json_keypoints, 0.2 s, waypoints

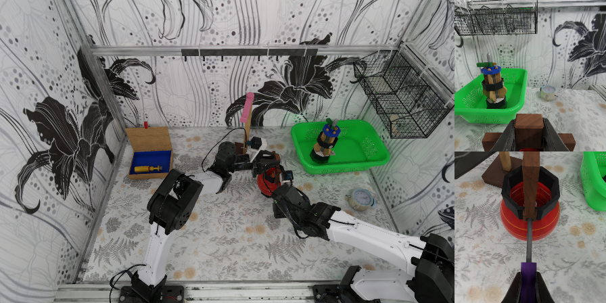R 275 -123 140, 72 6 -69, 9 -100 0, 16. L 395 -102 212, 9 -100 3, -100 -9 -1, 25. Camera -143 68 919, 63 0 -78, -1 -100 0
{"right": {"points": [189.0, -130.6, 223.1, 273.8, -105.2, 140.1, 277.1, -140.6, 140.3]}, "left": {"points": [383.3, 17.1, 208.8, 372.1, -104.5, 212.2, 417.2, -100.2, 212.5]}}

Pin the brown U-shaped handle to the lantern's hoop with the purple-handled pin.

{"right": {"points": [203.4, -128.7, 224.1, 289.5, -109.9, 142.0, 291.6, -129.8, 142.0]}, "left": {"points": [383.1, 17.1, 209.0, 384.5, -103.3, 212.5, 404.4, -101.4, 212.7]}}
